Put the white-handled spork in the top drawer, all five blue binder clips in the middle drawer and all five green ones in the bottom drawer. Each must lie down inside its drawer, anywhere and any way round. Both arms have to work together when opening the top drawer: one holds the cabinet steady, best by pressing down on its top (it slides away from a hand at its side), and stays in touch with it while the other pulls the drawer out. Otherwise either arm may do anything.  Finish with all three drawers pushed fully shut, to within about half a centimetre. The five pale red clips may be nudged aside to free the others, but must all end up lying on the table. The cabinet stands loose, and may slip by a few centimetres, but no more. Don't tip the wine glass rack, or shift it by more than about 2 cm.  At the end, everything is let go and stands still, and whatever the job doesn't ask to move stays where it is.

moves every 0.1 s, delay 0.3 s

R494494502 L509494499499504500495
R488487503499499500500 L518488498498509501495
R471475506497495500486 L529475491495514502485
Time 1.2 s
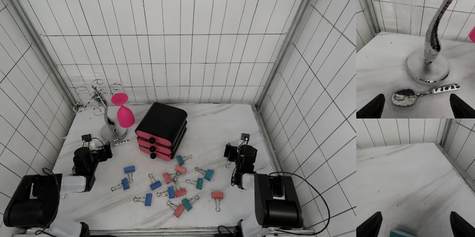C550 R575707380517542589598499481092 L403704380491535593599491513092

R458462509497492500486 L539464487494519504487
R443451511496489501478 L551454481491524506476
R435454508492488501485 L558456475487527508482
R432460505488487500478 L565467469484528509483
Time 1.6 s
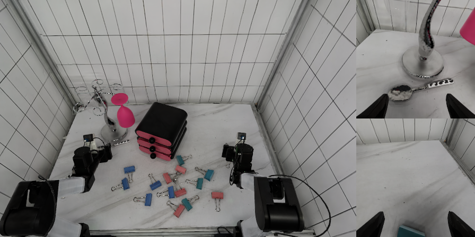C550 R569704380513545589599499486083 L407701378497539592599492507078

R432463502486487499485 L567478464483527509492
R434471502483487497478 L564491465485521510500
R433479503482486496485 L559494468489516510500
R428483502480483496478 L556500477492512508504
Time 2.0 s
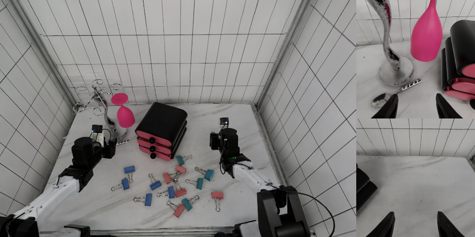C550 R545686386496546589600499505054 L426682373519542589598497480052

R424482497480480497485 L553502486494509505500
R425477497483480497480 L543504497497505503500
R428475498485480496487 L534504503498502501500
R439493506486482494491 L521493512504499498500
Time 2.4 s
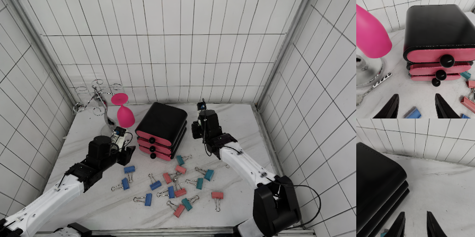C550 R520673391481556581597498524026 L449681363535554576590501457052

R449510513486483493500 L515480520509498494500
R466533515487487493495 L509476519510497494500
R476543515489489493500 L507476515508497495500
R487537507492492495500 L503482508505499496500
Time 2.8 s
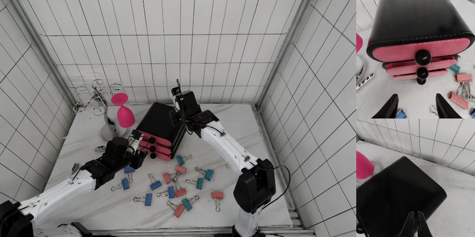C550 R495662395466563570590501543004 L460687362538560571587502451053

R492522504496494498500 L502488503502500497500
R495505501500496500500 L502490502502500497500
R496498500501497501500 L503490501502501497500
R501495504503500501500 L502490502502500497500
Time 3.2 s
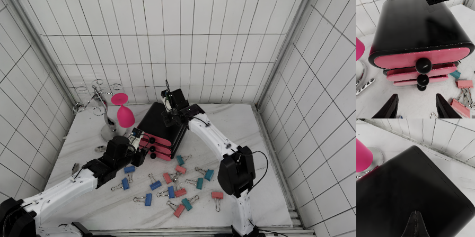C550 R488675400464573559586501551000 L461686364538557573588502452053

R505492507504503500500 L502490502502500498500
R505493506504502500500 L502490502502500498500
R504493505504502500500 L502490502502500498500
R504493504503502500500 L502490502502500498500
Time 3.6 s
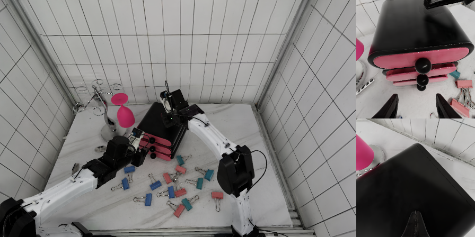C550 R487676400463573558585501553000 L461686364539557573588502452053

R504493503503502500500 L502490502502500498500
R504493503 L502490502502500498500
R503493503 L502490502502500498500
R503493503 L502490502502500498500
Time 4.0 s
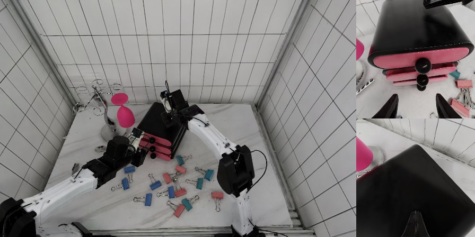C550 R487676401463572559585501553000 L461686364539557573588502452053

R503492502 L502491502502500498500
R503492502 L501493501
R503493502 L500495500
R503493502 L500497500
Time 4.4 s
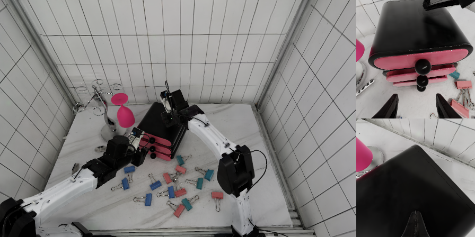C550 R487676401463572559585500552000 L461685364539556573588502452053

R503493502 L500497500
R503493502 L500498500
R503493502 L500498501
R503493502 L500498500
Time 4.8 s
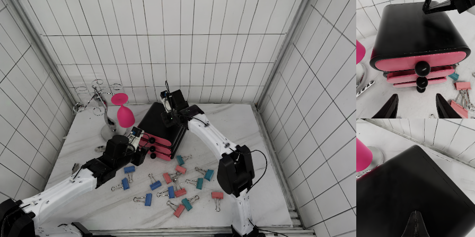C550 R487676401463572559585500552000 L462684364539555573588501452053

R503493501 L501498500
R503493501 L501498500
R503493501 L500498501
R503493501 L500498501
R503493501 L500498501
R503493501 L501498500
R503495501 L504495506502499499500
R504497501 L508492512504499498500
R505504500 L513496518504498498500
R506508500 L517504522503498499500
R508514499501501500500 L520512524
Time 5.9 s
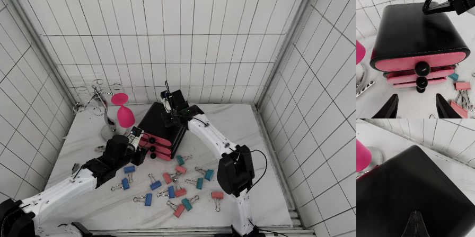C550 R487677402464572560585500552000 L462683365540555574588501452053

R509522498 L520513525
R511528497497502498500 L517510523502499499494
R512535497495502497500 L515507519503500499494
R512537496493502496500 L510504514503500498495
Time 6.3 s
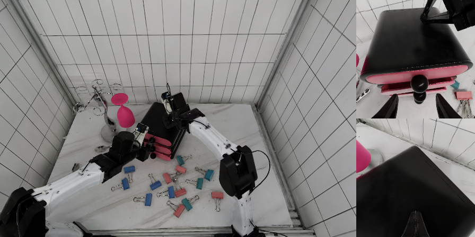C550 R487678402462568563586500552000 L467684370540554574588501452053

R513540495492502495500 L508503510
R512539493490502494500 L506502507
R512539492489501493500 L505501506501501499500
R511538491488501493500 L505501505501501499460
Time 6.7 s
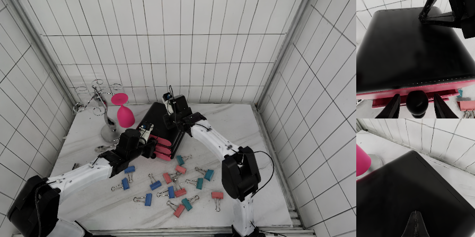C550 R488677403460563567586500551000 L470687375540553574588501452047

R511537491488501493500 L505500506501501499460
R511537490488501493500 L504503504501501500471
R511536491488501493500 L503504503500501500470
R511536491488501493500 L502506502500501500470
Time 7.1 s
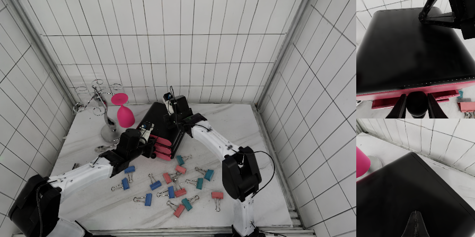C550 R488677403460562568586500551000 L471687375540553575588501452030

R511535491488501493500 L502507502
R511534491488501493500 L499505496501500500490
R511533491488501493500 L497503491503499499490
R511533491488501493500 L491503482505499498490
R511532491488501493500 L487503473507498497490
R511532491488501493500 L484503466508498495490
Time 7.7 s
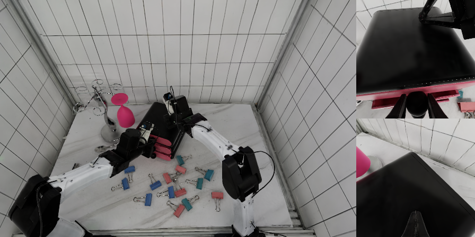C550 R488677403460562568586500551000 L471687375540553575588501452030

R511531491488501493500 L483502464510498495490
R510530491488501493500 L482502462511498494490
R510530491488501493500 L481502462511498494490
R510529491488501493500 L481502462511498494490
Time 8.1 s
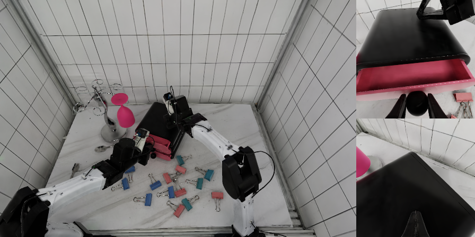C550 R488677403460562568586500551000 L467687366542547577588500452030

R509528492489501493500 L481501462511498494490
R508527492489501493500 L481501463511498495490
R508527493490501494500 L481501465510498495490
R507526493490501494500 L483508470506498499490
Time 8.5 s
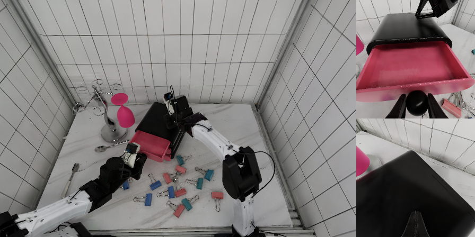C550 R489677403461563567586500551000 L461687352545536582588499452030

R507525494490501494500 L484515475502498502490
R507525494491501494500 L488515484500498504490
R506524494491501494500 L490515490499498504490
R506523495491501495500 L493515495499498505490
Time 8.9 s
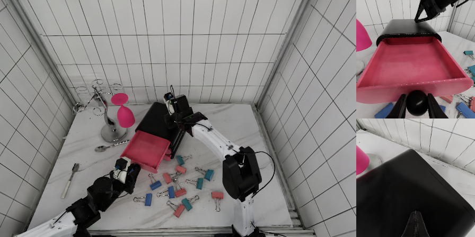C550 R489677402461564566586500551000 L457687341547526584587498451030

R506523495492501495500 L494515497499498505490
R505522496492501495500 L495514498499498505490
R505521496492501495500 L495514499499498505490
R505521496492501495500 L494514499499498505522
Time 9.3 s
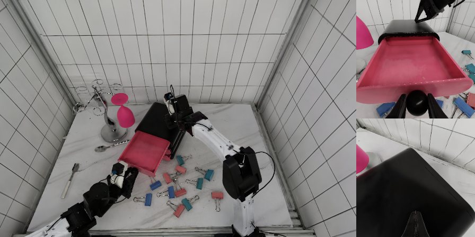C550 R490677402462565565586500551000 L455687338547525584587498451030

R505520497493501495500 L494514499499498505522
R505507496492501495500 L492510495500498505520
R505494496491501494500 L490507490499498504500
R505478497491501495500 L485498481500498504500
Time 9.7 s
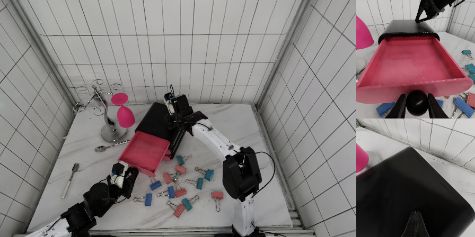C550 R490677402462566565586500551000 L455687337547525585588498452040

R504467497494500496500 L481492474500498503500
R515481490495503496500 L480496477498497505500
R525502483495507495500 L481502483496496506500
R536521474496510496500 L481514493492496509500
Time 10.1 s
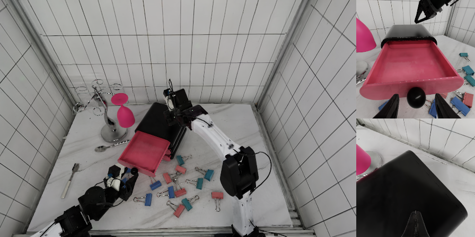C550 R490671402463569563586500550000 L454682333549521585587498451051

R541517470502512500500 L480520496489498510500
R548507463507514504500 L464514500486496511500
R552499461512516506500 L449508502483494513500
R554501459513518506500 L435507502476493514495
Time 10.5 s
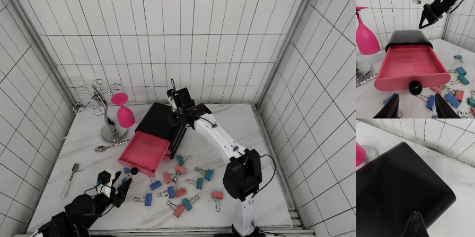C550 R497674396470574560589498546000 L449678327549520585587497451051

R554507459512518506500 L432513499469496515495
R554512459510519505500 L438525495465501512495
R555515459509519504500 L449534493464508506500
R551513463508517503500 L459544492469512501500
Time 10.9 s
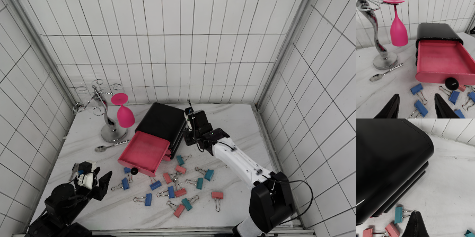C550 R515681378479572566594497533000 L426673332526534590596500472048

R546512466507516503500 L459546494474510500500
R534507477506512503500 L456551497478507502500
R524505485505509502500 L449552500479503504500
R512501495503506501500 L437553504481499509500
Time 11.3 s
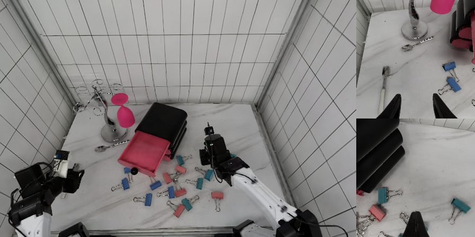C550 R533689362489567573598497517000 L399681333511567573599498487045

R506499500502504501500 L424552508482495515500
R499499501500501501500 L433546507486496515500
R495501499498498501500 L446541505489497513500
R495501499 L471535499493499508500
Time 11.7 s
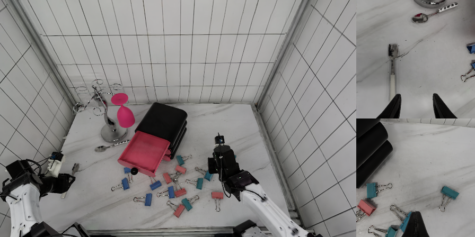C550 R541691356494564576600498509000 L383700334512584553599493489045

R496501499 L489532493494500504500
R497501499 L498523492496500501500
R497501499 L502519490495501499500
R497501499 L506512493497501497500
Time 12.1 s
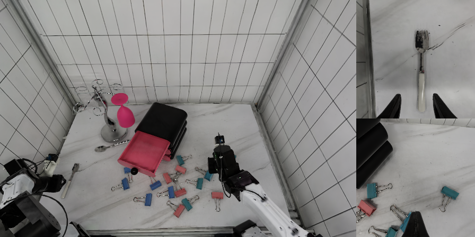C550 R540691356494564576600498509000 L368711336501590545600502494045

R497501499 L511508494498502495500
R498501500 L511507494498502495500
R498501500 L511508494498502495500
R498500500 L511508494498501495500
